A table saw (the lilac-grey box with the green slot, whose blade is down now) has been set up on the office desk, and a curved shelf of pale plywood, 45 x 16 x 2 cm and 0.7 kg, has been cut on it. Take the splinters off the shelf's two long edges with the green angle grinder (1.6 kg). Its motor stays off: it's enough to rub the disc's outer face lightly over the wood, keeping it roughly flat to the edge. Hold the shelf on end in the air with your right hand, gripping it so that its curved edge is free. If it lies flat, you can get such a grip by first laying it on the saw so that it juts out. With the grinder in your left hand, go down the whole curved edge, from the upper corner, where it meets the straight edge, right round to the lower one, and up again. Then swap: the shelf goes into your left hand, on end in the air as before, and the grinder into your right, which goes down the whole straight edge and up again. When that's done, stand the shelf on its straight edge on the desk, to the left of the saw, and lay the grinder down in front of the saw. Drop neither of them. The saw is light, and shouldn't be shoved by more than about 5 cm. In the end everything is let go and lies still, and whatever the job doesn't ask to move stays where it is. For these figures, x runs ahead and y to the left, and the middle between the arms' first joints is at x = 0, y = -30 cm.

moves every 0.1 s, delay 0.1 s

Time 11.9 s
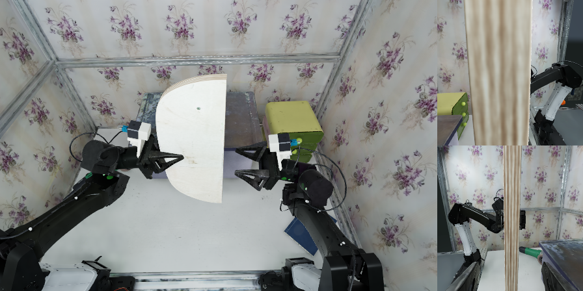C550 R513618334403479507507502600067 L479614337598480494494498400021

hold
hold
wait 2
R497501505499501500500
R495503509498502501500
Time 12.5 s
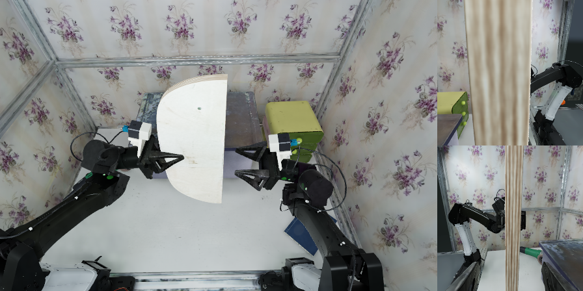C550 R513618335403479507507502600067 L480614337598480494494497400021

R487505513497504501500
R481505514497505500500
R470502511498505500500
R464498510500505499500
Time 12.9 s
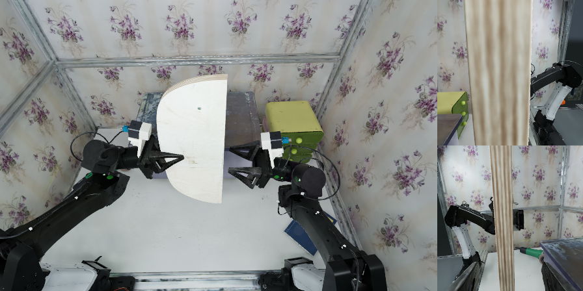C550 R508620337403478509507506600067 L480614337598480494494497400021

R464495507501504499500
R467493506502503499500
R475494505502503499500
R479496504501502500500
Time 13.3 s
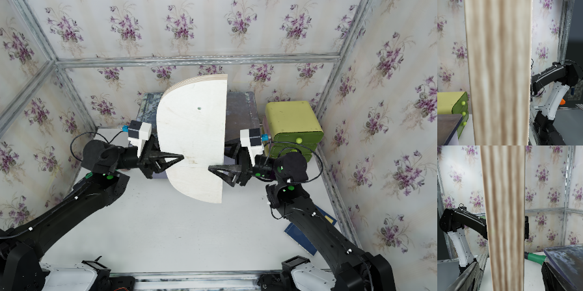C550 R496617337403478508507505600067 L480614337598480494494498400021

R487498502501501500460
R491498500502500500460
R497497499502500500460
R499496498503499500473
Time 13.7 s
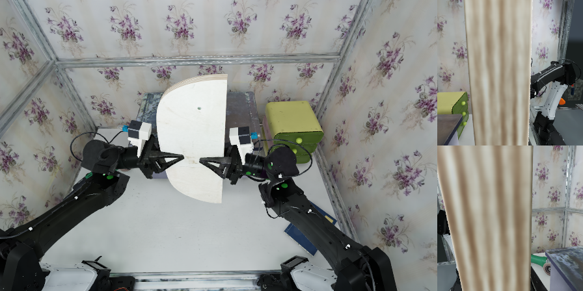C550 R491616337403479508507506600024 L480614337598480495494497400020

R500497499501500500480
R500497499501500500480
R502490497503500502480 L502512499496504504540
R504483495506501504490 L504524499491506507540
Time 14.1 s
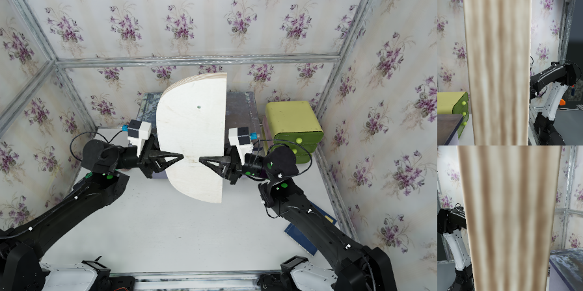C550 R490616337403479508507504600021 L479614338598480495494498400024

R508476491509501506490 L499533498488509509540
R515460483517501510490 L496551499481512514538
R526454477522501512490 L485555502480511514533
R536454474525501513490 L476556507480508514515
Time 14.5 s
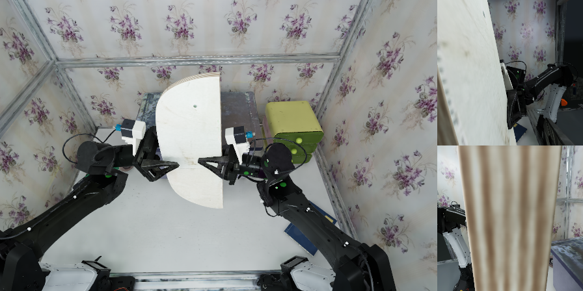C550 R490620339402483509507513599021 L478610336597477492493504400088

R537455475526501512490 L470556532480497510500
R532457474527501510490 L468554552480488507500
R517459474525499508490 L470556569479481506500
R507463477523498506490 L473557578478477504500
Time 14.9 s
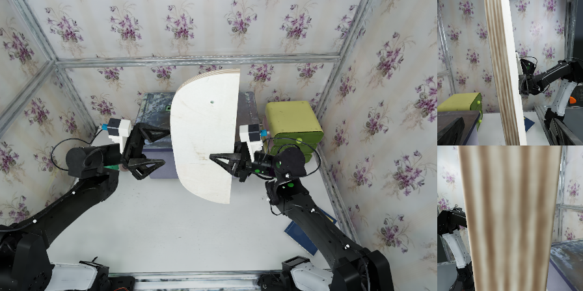C550 R497618341403479511509509599021 L466614345597477503504504400095

R500465481521497505490 L474559580478474505500
R496464485520498505490 L473560580479473506500
R493462488520498505490 L469561576480472508500
R492461489520498506490 L466565573480473510500
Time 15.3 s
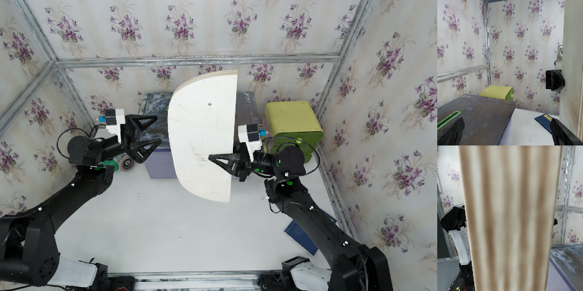C550 R496617340402480507505506600021 L457619366591476533534500406095

R493461491520499506490 L462572568478473512500
R493462492519499506490 L459578563477474513500
R493462492518499506490 L456583556476475515500
R492462492518499506490 L453585550475476516500
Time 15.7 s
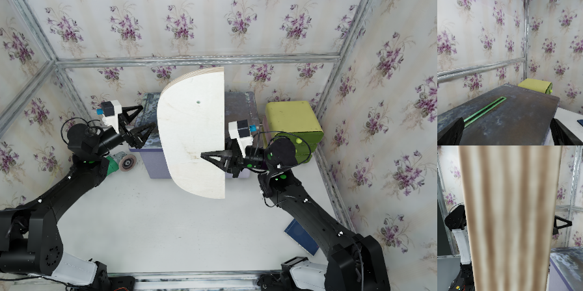C550 R491617341402482502501505600021 L444625386577482562563501422095

R492462492518500506490 L451588543474478517500
R492462493518500507490 L449589536473479517500
R493461494518501507490 L448593528472481518500
R493461496518501508490 L447595522471483518500
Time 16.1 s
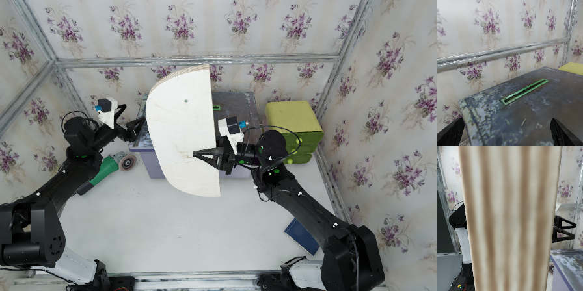C550 R485617342401485498497505600021 L427635400556497583583507445095

R494460496518501508490 L447597513469486518500
R494460497518502508490 L447598507468487518500
R494459497518502508490 L450600497466490518500
R493459497518502509490 L452602490465492517500
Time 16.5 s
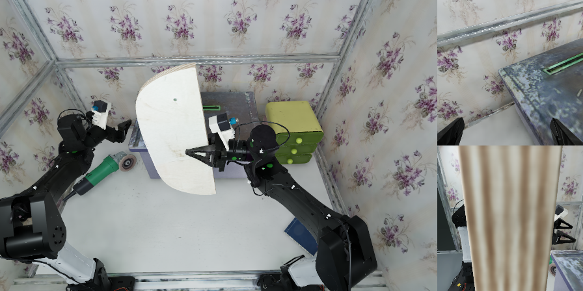C550 R480617344401487495495505600021 L407648407532517593591520465095

R493459497518501509490 L455604481463496516500
R493459497518501509490 L459605475461498515500
R493459497518501509490 L464606466459502513500
R493458496518501509490 L470605459458504511500
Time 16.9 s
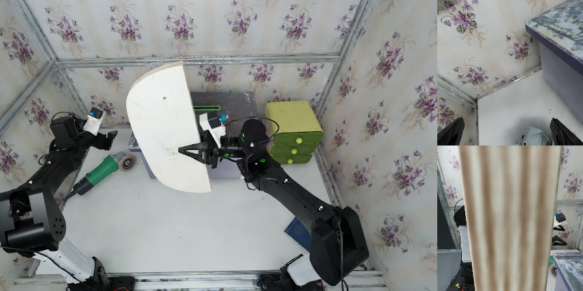C550 R475618347401489494493506600021 L388663408511541591590535473095

R493458496519500509490 L475604450456508508500
R493459495519500509490 L480602443455510505500
R492459495519499509490 L486597437456513501500
R492459495519499509490 L492592431456514498500
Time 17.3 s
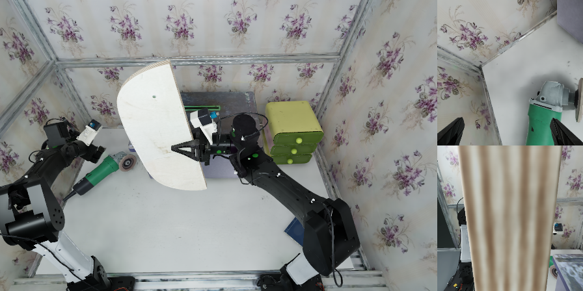C550 R470619349401492492492506599021 L374680401499565576583543464095

R493458494519499510490 L499582433460514494500
R496457493519499510490 L505572437464513491500
R500455491519499511490 L512559448471510488500
R503453489519499512490 L517549458477507486500
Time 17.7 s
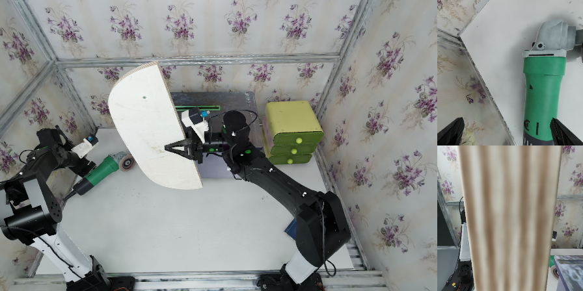C550 R465621351401494490490507599021 L364693390496582557576540448095

R506452488519499512490 L523542465482505484500
R507451487520499513490 L525538469484504484500
R508451487520500513490 L526537470485503483500
R508451487520500513490 L526537471485503483500
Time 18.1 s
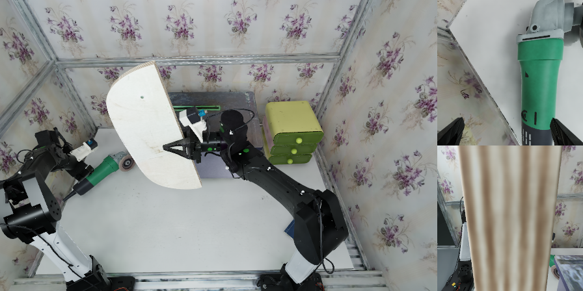C550 R464621351401495490490507599021 L363695388496585553574538444095

R508451487520500513490 L526537472485502483500
R508453487519499512490 L525536472486502483500
R508459488517499511490 L525533473487502484500
R507468488515499510490 L523525477490502486500
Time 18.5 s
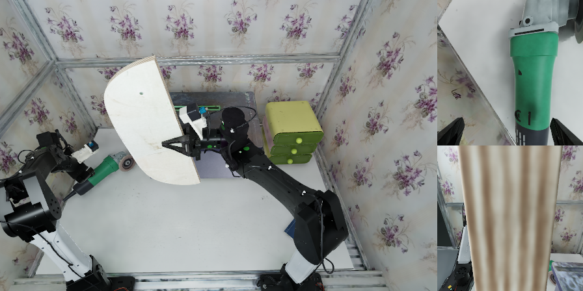C550 R464616351401492490490501599021 L364699386499587549575533442095

R507477489511499508490 L520516483492502488500
R506483491509499506490 L515508490495501492500
R504488493506500504490 L510503494497501495500
R502495497503500502490 L505500497
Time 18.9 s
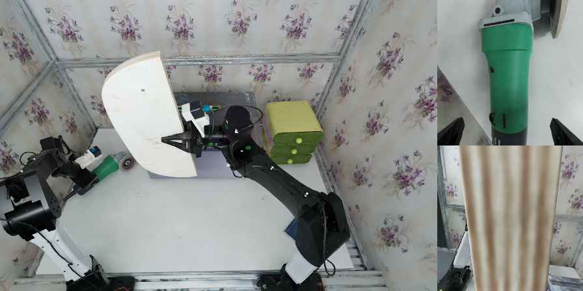C550 R466610348402487488489490599021 L368704382509590543577521439095

L502500499
R498506504
R498508505497501498490
R498508505497501498490
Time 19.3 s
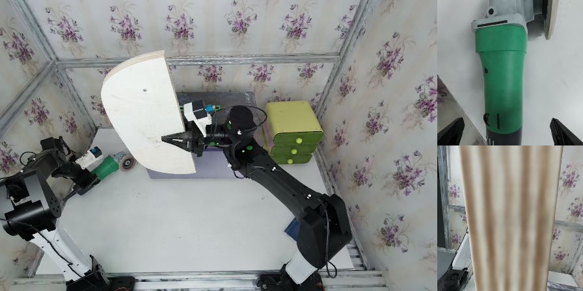C550 R467607347402485487489486598021 L369704381511590542577519439095

R498508505497501498490
R498508505497501498490
R498508504497501498490
R498507504497501499490
R498506504
R498505504
R499504503
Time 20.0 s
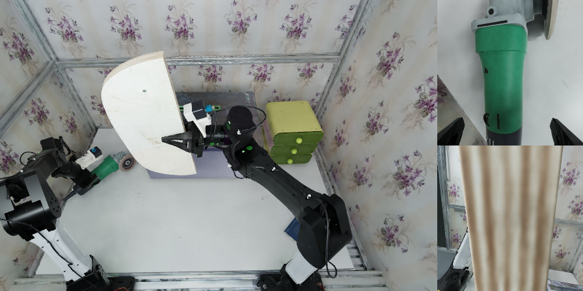C550 R466608347402486487489487599021 L369704381511590542577519439095

R499502503
R499502503
R499500502
hold
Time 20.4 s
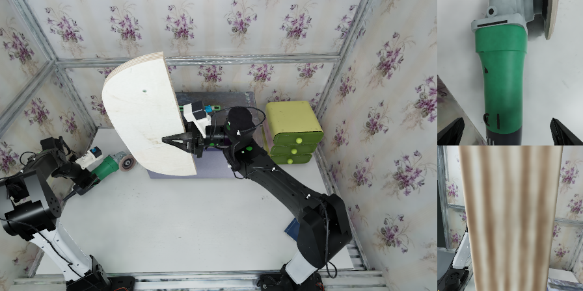C550 R466609348402486488489488599021 L369704381511590542577519439095

hold
hold
hold
hold
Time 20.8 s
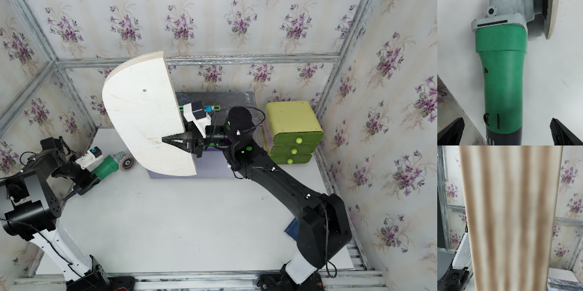C550 R466609348402486488490489599021 L369704381510590542577519439095

hold
R500498499
R500498499
R500498499 L502504502499500498486
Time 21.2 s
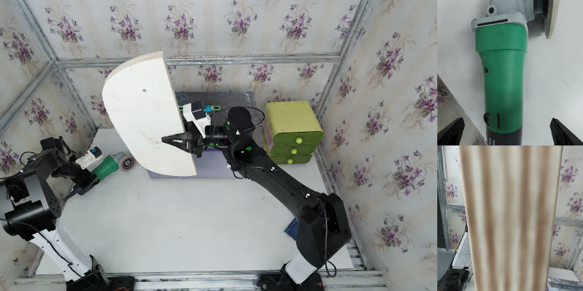C550 R466609348402486488490489599021 L369704381510590541577519439095

L503508503498499496486
L505520509495499492492
L506529515493499489500
L507531519493500488500
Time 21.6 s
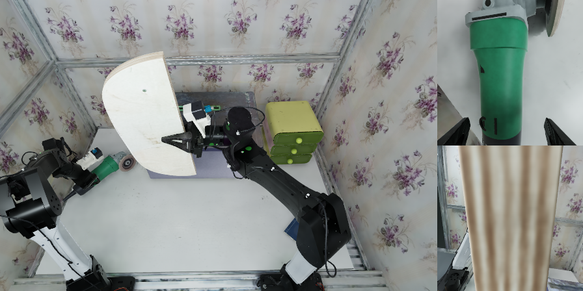C550 R466609348402486488490489599021 L369708382512592538578515439082

L509530517494500488500
L510522515496500490500
L509516514497500491500
L508509511498500493500
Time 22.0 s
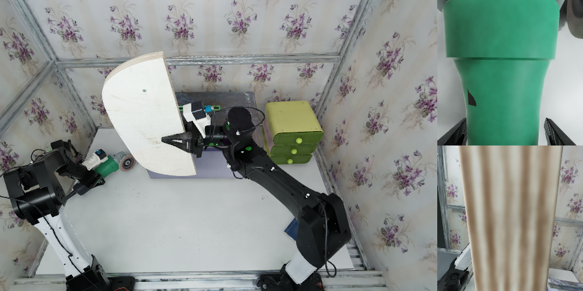C550 R466609348402486488490489599021 L369719386519593532579504439082

L506505509499501494500
L507502505500501495460
L506501504500501496460
L506500503500501496460
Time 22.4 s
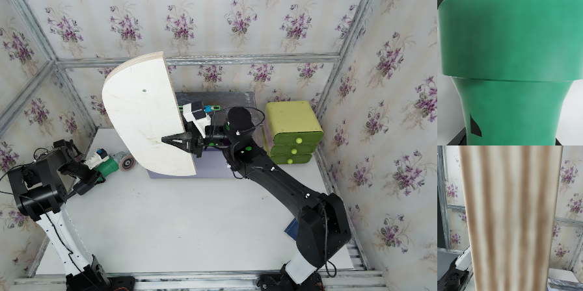C550 R466609348402486488490489599021 L369721388522593530579501439059

L504500505501500497460
L505500504501501497460
L505500503500501497460
L504476511506501496490
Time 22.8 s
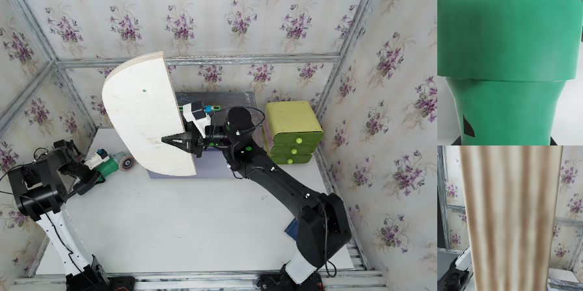C550 R466609348402486488490489599021 L370721388522593530579501439056

L503451520512501496490
L505420523514496498490
L507389525516492499490
L505363527519482510490
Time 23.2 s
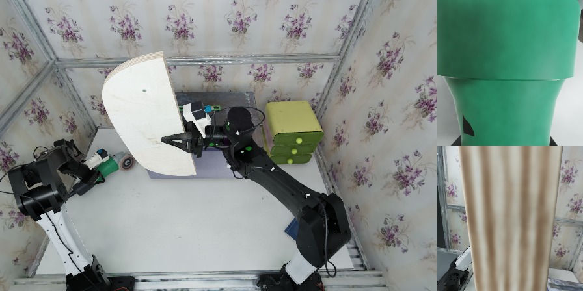C550 R466609348402486488490489599021 L370720386522594525581497441056

L502340530524476521490
L492322531533473533490
L483312530540474540490
L475310524546475543490
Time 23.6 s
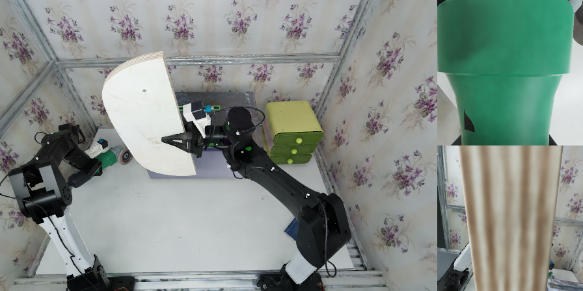C550 R466609348402486488490489599021 L372701386498598520589512455056

L470311516549475544490
L471312505551476544490
L473306497554476544490
L478299488557477542490
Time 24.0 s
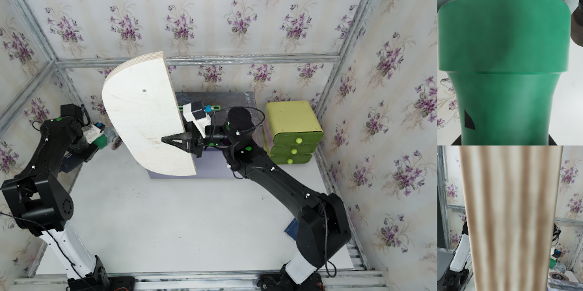C550 R466609348402486488490489599021 L371674386462588530582547467056

L484292479561477541490
L490289468565477538490
L492288457568476535490
L492291445570475531490
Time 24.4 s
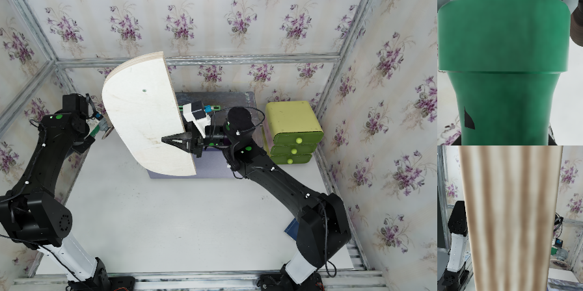C550 R466609348402486488490489599021 L373651381439569539565572475056

L492294434572474528490
L493300425574474522490
L495306416575475517490
L498313410578479510490
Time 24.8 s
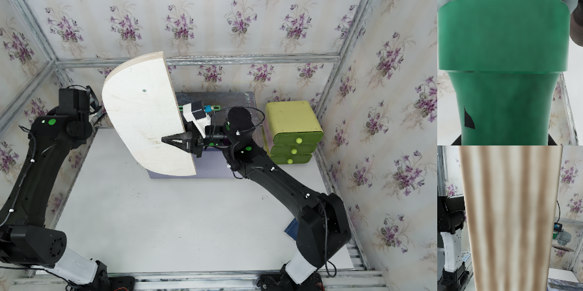C550 R466609348402486488490489599021 L380627373427547550547587487056

L500320404579482503490
L502328400580488495490
L502336398580493488490
L500345397578500481490
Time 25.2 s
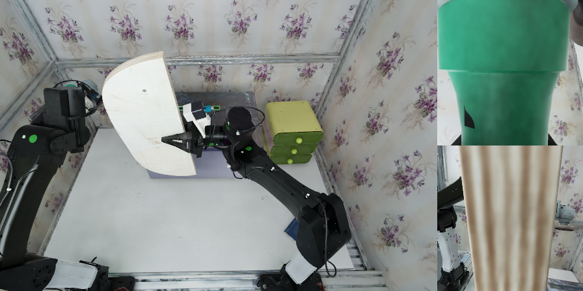C550 R466609348402486488490489599021 L391604362429526565537593503056

L497353396576505474490
L494362397571512469490
L491369399567519464490
L489380406560523463490
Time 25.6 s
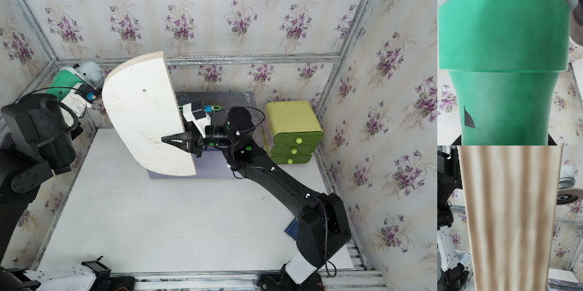C550 R466609348402485488490489599021 L404586349446510584539591515056

L489389413554527461490
L483400424549525460490
L475410435544520458490
L461418446539511457490
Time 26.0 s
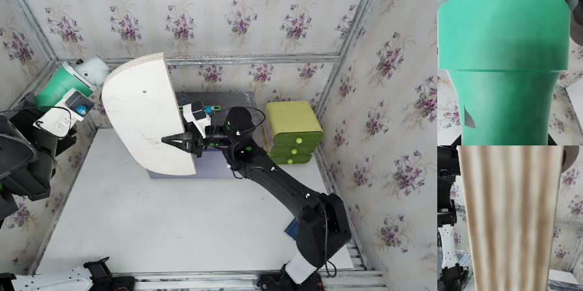C550 R466608346402485485487485598021 L414576338470499595543589515056

R501506509494503498490 L455425455536505456490
R502509515492505497490 L455429461534503456490
R502509515492505497490 L455431462533503455490
R502509515492505497490 L455432463533503454490
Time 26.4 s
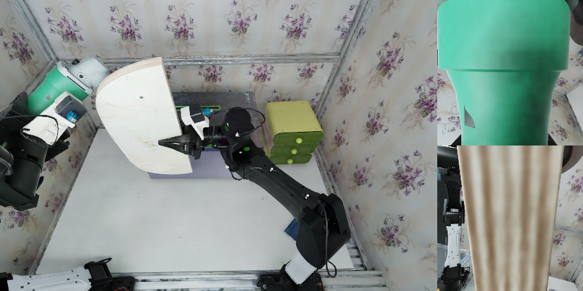C550 R465607343403484481484481597021 L415573335474496597543589515056

R502509514492505497490 L456432463533503454490
R502508514493505498490 L456432463533504455490
R501507513493505498490 L458433464533504455490
R501507513493505498490 L461436467532504457490
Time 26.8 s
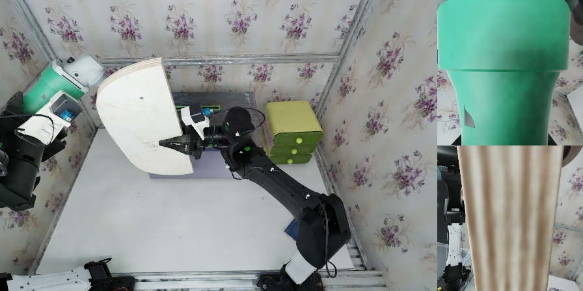C550 R465607343403485481484481597021 L413571333474495596546587517056

R500507514493505498490 L468443473529503462490
R499505507496503499490 L480452483524502468490
R494498483507494502490 L498466498517500478490
R491491467513487503490 L514479510510500488490
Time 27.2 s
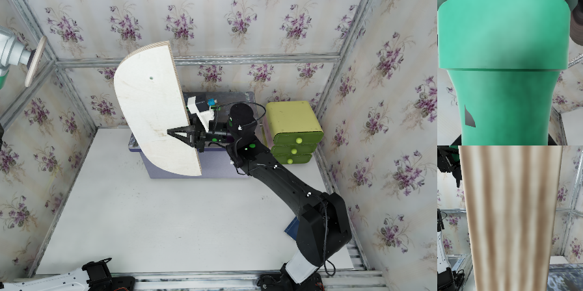C550 R468612357401488502502501600021 L397559320471482594571562533056

R493485463516485504490 L530490521504502499490
R499484470516487504490 L535497523501503506490
R504484479515490504490 L530498519500503507490
R506486485512493504490 L518497509501504505490
